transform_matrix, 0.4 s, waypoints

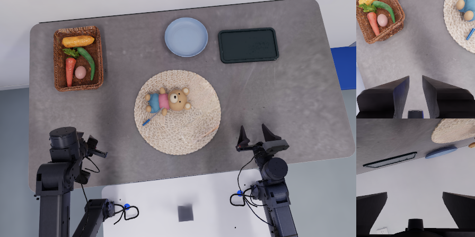R 244 -287 128, 97 8 -22, -2 97 25, 88. L 266 303 224, 50 5 -86, -44 -85 -30, 18. Camera 134 16 1012, 20 -3 -98, -11 -99 1
right matrix: -0.238 -0.021 0.971 0.244 0.241 0.967 0.080 -0.287 -0.941 0.253 -0.225 0.128; gripper: 0.088
left matrix: 0.748 -0.437 0.499 0.266 -0.528 -0.847 0.051 0.303 0.401 -0.302 -0.865 0.224; gripper: 0.018

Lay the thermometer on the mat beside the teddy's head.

right matrix: -0.247 -0.025 0.969 0.245 0.209 0.975 0.079 -0.280 -0.946 0.222 -0.236 0.128; gripper: 0.083
left matrix: 0.746 -0.437 0.503 0.265 -0.530 -0.846 0.051 0.303 0.403 -0.304 -0.863 0.225
